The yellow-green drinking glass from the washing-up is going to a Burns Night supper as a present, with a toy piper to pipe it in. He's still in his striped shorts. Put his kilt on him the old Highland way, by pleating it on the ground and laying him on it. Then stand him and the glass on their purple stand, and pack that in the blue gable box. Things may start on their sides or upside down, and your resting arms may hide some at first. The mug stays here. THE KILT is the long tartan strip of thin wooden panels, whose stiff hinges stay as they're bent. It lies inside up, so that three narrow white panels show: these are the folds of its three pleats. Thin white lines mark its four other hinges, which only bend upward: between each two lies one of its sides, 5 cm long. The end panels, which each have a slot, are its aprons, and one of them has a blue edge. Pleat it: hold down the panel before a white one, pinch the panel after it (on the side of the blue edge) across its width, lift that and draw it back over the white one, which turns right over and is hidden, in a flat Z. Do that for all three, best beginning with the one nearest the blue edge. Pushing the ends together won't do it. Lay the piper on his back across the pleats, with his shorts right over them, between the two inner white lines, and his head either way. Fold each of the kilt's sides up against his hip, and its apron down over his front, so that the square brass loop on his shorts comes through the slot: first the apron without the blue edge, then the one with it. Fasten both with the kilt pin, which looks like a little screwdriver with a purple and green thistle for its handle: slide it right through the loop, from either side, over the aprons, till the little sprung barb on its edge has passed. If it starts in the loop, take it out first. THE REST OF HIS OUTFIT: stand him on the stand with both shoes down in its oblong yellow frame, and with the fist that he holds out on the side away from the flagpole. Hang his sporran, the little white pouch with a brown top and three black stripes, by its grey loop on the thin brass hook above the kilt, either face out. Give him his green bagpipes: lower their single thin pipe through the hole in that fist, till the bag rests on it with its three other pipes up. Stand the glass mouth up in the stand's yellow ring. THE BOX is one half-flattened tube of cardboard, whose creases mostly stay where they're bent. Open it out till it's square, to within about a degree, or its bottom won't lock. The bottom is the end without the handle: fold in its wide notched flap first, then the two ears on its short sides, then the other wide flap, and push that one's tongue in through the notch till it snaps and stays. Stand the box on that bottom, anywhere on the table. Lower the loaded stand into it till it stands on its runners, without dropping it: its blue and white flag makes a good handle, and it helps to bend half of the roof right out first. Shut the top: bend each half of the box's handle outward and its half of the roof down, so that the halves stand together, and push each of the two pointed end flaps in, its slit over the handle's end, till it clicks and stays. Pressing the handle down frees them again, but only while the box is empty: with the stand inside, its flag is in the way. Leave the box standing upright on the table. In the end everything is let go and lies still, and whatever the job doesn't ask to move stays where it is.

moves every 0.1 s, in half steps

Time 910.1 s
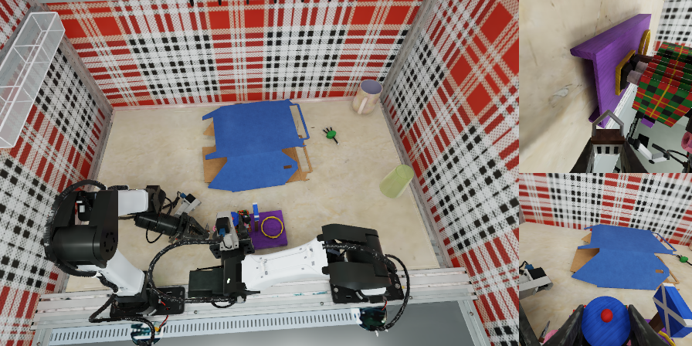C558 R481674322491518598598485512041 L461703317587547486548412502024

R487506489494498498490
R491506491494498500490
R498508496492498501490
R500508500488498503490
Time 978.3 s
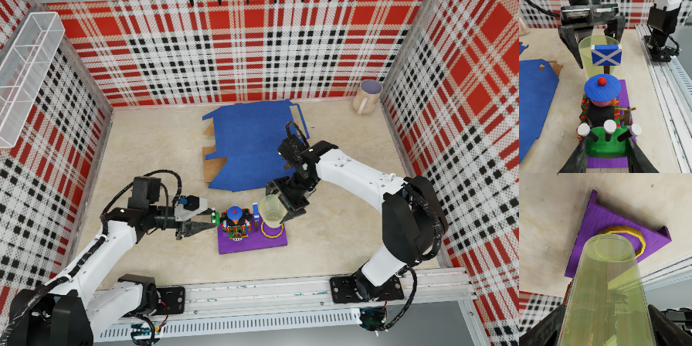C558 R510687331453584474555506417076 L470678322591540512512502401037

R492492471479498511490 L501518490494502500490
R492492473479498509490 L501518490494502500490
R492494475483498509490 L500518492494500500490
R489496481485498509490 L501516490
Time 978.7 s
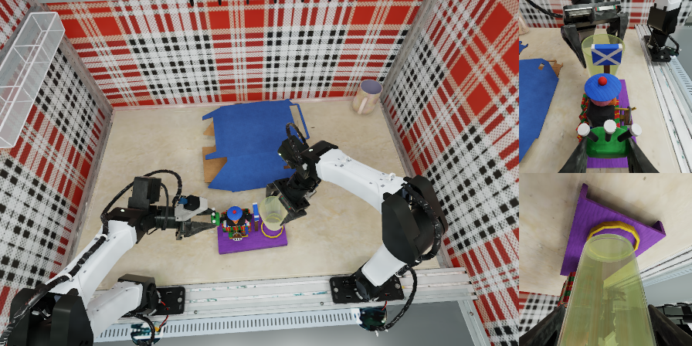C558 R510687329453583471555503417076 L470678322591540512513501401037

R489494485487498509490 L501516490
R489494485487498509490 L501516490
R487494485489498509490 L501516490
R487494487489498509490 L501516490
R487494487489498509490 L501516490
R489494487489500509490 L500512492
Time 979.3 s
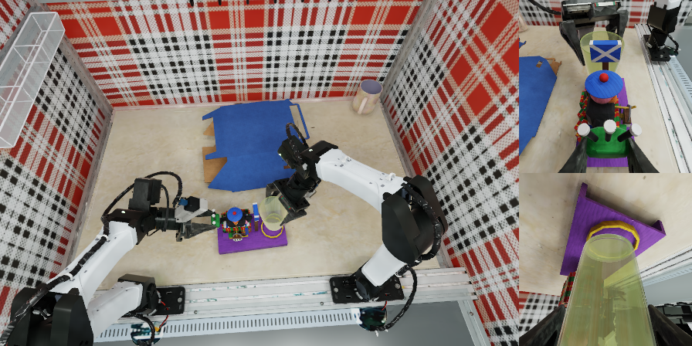C558 R510687329452583471555503417076 L470680322591540512513500401037

R489494487489500509490 L500506496
R489494487489500509490 L500504498
R489494487489498509490 L500502496
R489494485489498509490 L500504496
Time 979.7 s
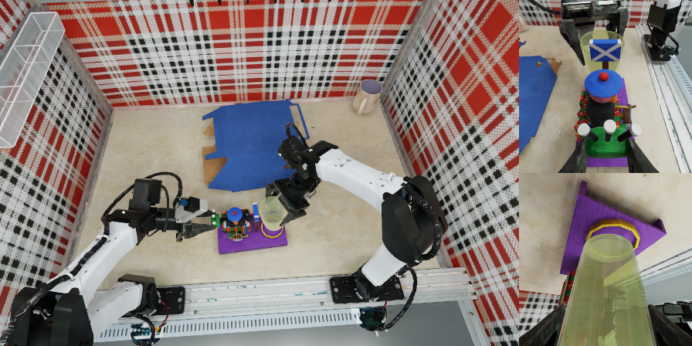C558 R510687329452582470555502417076 L470680322591540512513500401037

R491496487489498509490 L500504496
R491498489492500507490 L500504496
R491498489492500507490 L502502496
R493498488492498505490 L502502496
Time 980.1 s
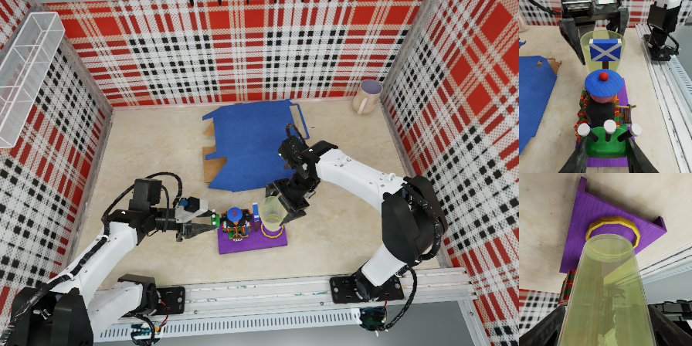C558 R509687329451582470555502417076 L470680322591540512513500401037

R493498490492498505490 L500502496
R493498490492498505490
R493498490492500505490
R493498492492500505490
R493498492492500505490
R493498492492500505490
R493498492492498507490
R493498492492498507490
R489512481485498511490 L500502500
R484526471479498515490 L500504500500502500490
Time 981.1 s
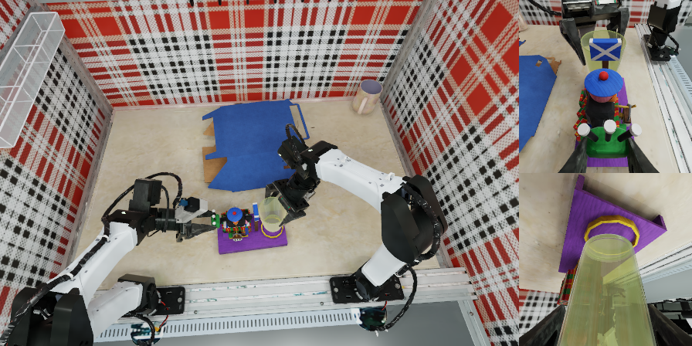C558 R509688328451581468556501417076 L470680321591540512513500401037

R486532469479500513490 L500504500
R485528477485500513490 L500504500
R483514487491500513490 L502504500500502500522
R485520487493498510490 L502504500500502500522
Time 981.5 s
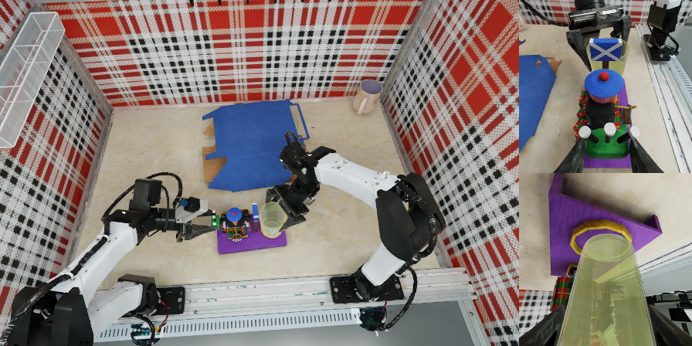C558 R509690326448577464555498416076 L470680321591540512513499401050

R487524487496498508490 L500506498500502500515
R489528489496498506490 L500508498
R491534489496498504490 L486484499500500498500
R491538489496498504490 L476462503500502496500
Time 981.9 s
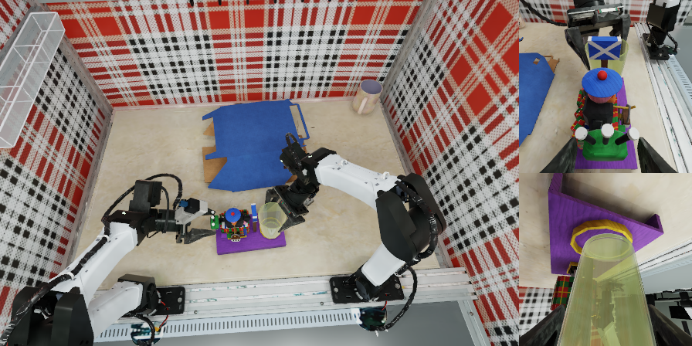C558 R508690325446576464554499416076 L469681321591540511513498401057

R491538489 L476456503
R495538492 L474450500504504494500
R497538492 L475462490502504496500
R499538492 L477472491
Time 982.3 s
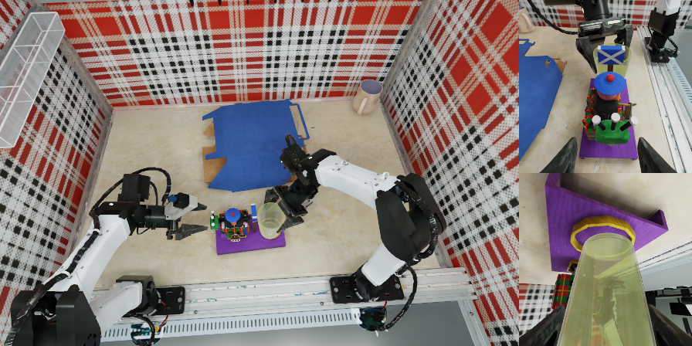C558 R508690325444574463554499416076 L464675322591540514515500401057

R502534500504496494490 L489478491500506496500
R504528506508496493490 L497484492500506496500
R505526512513496491490 L500486496500504496500
R505524510512496493490 L500490498
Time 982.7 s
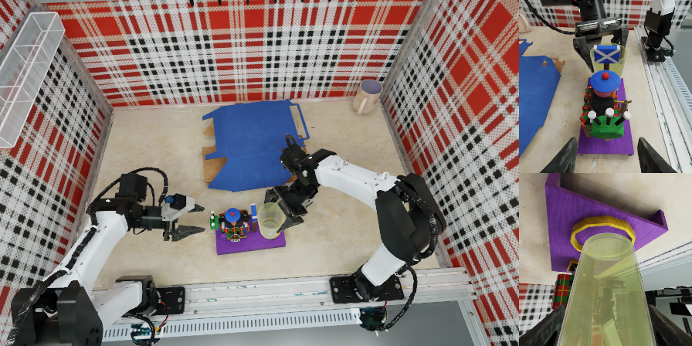C558 R508690325444574463554499416076 L463675321591540512513499401057

R505524510510496493490 L500494500502502498500
R505526510510496493490 L500500500
R505526510510496493490 L500506498500502500500
R505526510510496493490 L500508498
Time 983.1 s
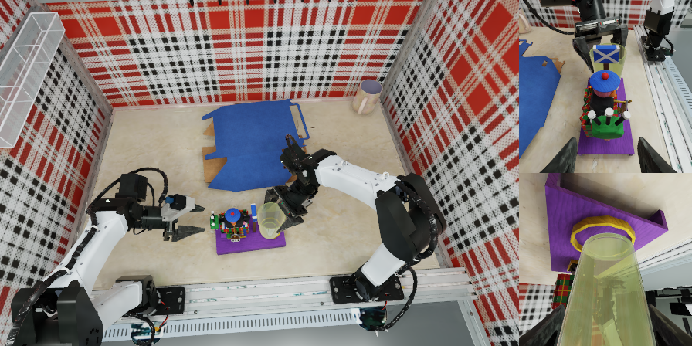C558 R508690325444574463554499416076 L463675320591540512513500401057

R505524510512496493490 L500508498
R505526510510496493490 L500506500
R505526510510496493490
R505526510510496493490
R505526510510496493490
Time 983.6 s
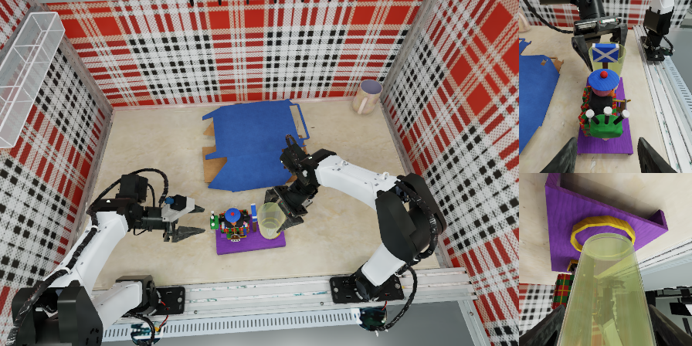C558 R508690325444574463554499416076 L463676320591540511513499401057

R505526510510496493490
R505524510510496493490
R505526510510496493490
R505524510510496493490
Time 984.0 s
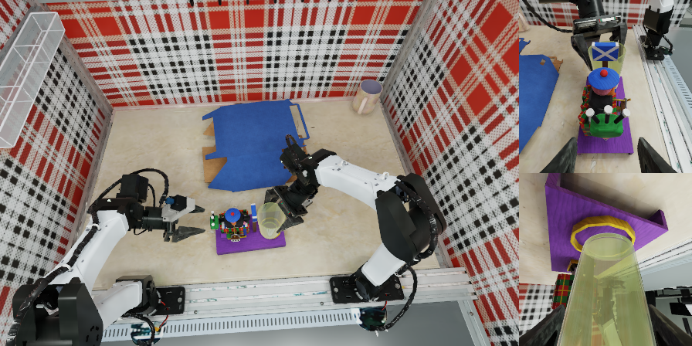C558 R508690325444574463554499416076 L463676320591540511512499401057

R505524510512496493490
R505526510510496493490
R505526510510496493490
R505526510510496493490
R505522514510496493490
R507520518510496493490
R507518522510496493490
R506516526510496493490
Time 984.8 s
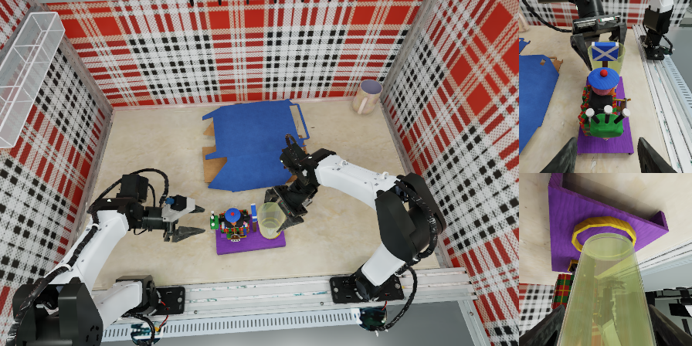C558 R508690325444575463554500416076 L463676320591540511512499401057

R507516522510496493490
R505518520508498493490
R505518516508498495490
R505520514508498495490
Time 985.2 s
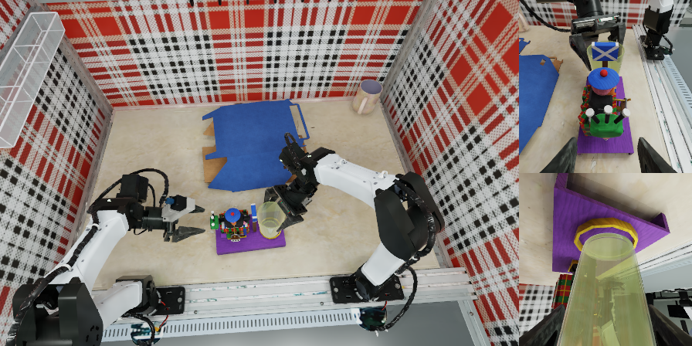C558 R508690326445575463555500417076 L463676320591540511512499401057

R505522512508498495490
R505524510508498495490
R505524510508498495490
R505524512508498495490
R505522512508500495490
R505522512508500495490
R505524512508498495490
R505524512508500495490
R505522512508500495490
R505522512508500495490
R505524512508500495490
R505524512508500495490
R505522512508500495490
R505524512508500495490
R505524512508500495490
R505522512508500495490
R505524512508500495490
R509522515508500495490
R511522517508500495490
R513520517508498495490
R517520519508498495490
R515520517508500495490
R515518517506500492490
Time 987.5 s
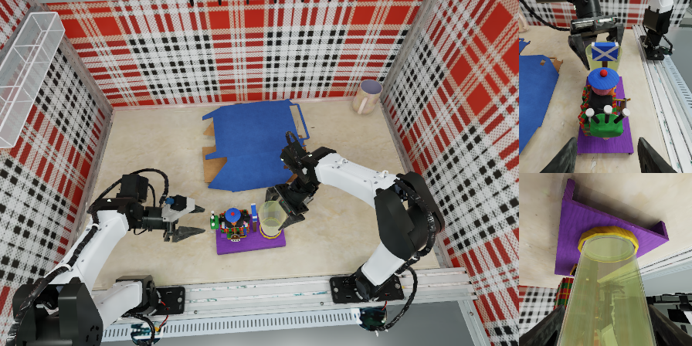C558 R509691327446577465556501417076 L463676320591540511512499401057

R505516508
R504518506
R502518504
R500520504
R500520504
R502520504
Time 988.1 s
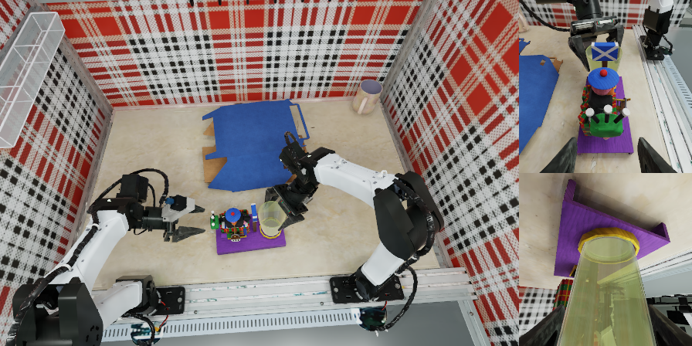C558 R508692327447577465556502417076 L463676320591540511512499401057

R504518506
R504516504
R504516504
R504516504
R504516504
R504516504
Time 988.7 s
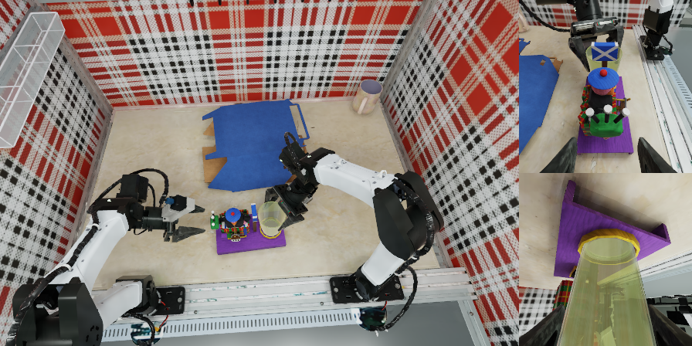C558 R508692327447577466556502417076 L463676320591540511512499401057

R502514504
R502512504
R502512504
R502512504
R502512504
R502512504
R502512504
R502512504
R502512504
R502512504
R502512504
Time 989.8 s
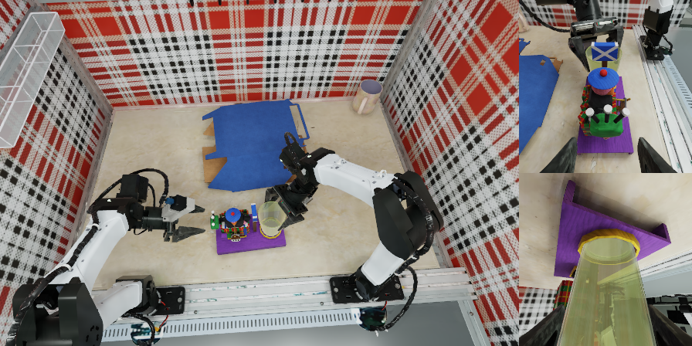C558 R508692327447577465556502417076 L463676320591540511512499401057

R502508502500500498519
R502506502500500498519
R500500500500500500514
R494482494
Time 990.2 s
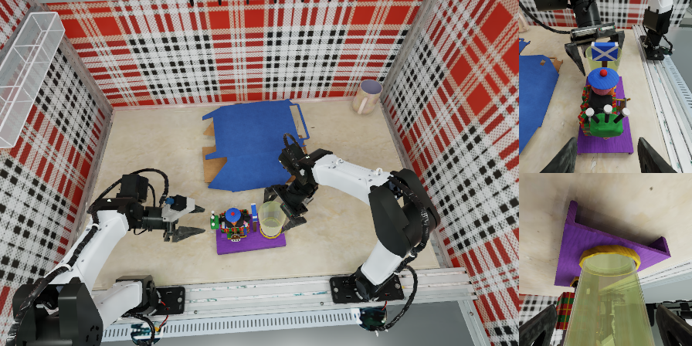C558 R509696328449580467556501417094 L463676320591540511512499401057

R493476492498500508500
R493476492498500508500
R495476490496500508500
R495476490496500508500
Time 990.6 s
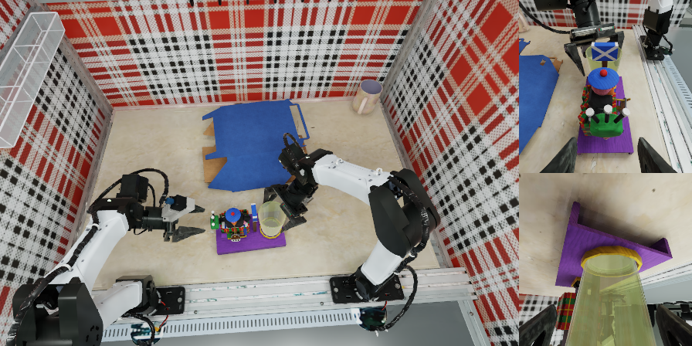C558 R509696329449580467556501417094 L463676320591540511512499401057

R495476490496500508500
R495476490496500508500
R495476490496500508500
R495476490496500508500
R495476490496500508500
R495476490496498508500
R495478492498500506500
R494480494
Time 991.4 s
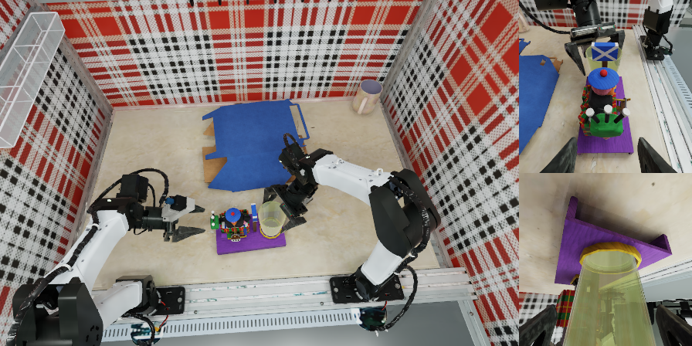C558 R509695328448579467556501417094 L463676320591540511512499401057

R496482496
R496484496
R496484496
R496484496
R496486496
R496486496
R496484496
R496486496
R496486496
R496486496
R496484496
R502456498498498508500 L479486515500500506500
R508428500495498512500 L458474529499498510500
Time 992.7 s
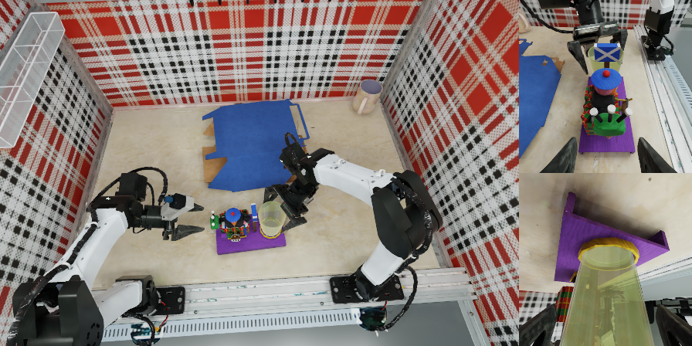C558 R510693328448578466555501417094 L461674323591540512513500401057

R506428504497498512500 L460476526499500510500
R506434504499496510500 L476502527495502514500
R510448501500496506500 L492526534493502518500
R514454503 L492536560493498524500
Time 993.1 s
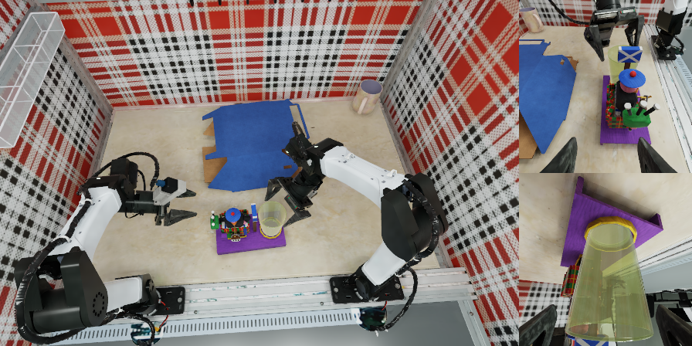C558 R511685330445576466555502416094 L457672331589543514515501401057

R512460505 L495534552495498522500
R519466513509496509500 L492532562495496524500
R527474522519498513500 L488534567495494524500
R532476530527500518500 L487538583492492526500
